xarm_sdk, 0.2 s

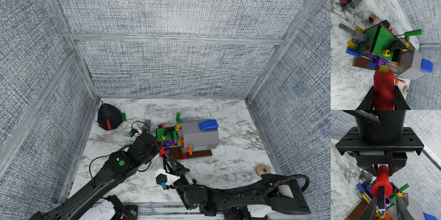R 169 68 237, 88 47 1, 33 -62 71, 29. L 238 114 233, 64 -40 -66, 35 -61 71, 27. Camera -92 98 900, 63 -3 -78, -1 -100 3
right.set_servo_cartesian([168.8, 67.8, 236.8, 89.3, -44.8, 118.6])
right.set_gripper_position(267)
left.set_servo_cartesian([238.3, 114.1, 233.2, 132.8, -14.5, 44.5])
left.set_gripper_position(250)

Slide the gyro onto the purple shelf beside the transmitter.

right.set_servo_cartesian([178.4, 76.8, 229.1, 90.1, -42.8, 118.5])
right.set_gripper_position(272)
left.set_gripper_position(0)
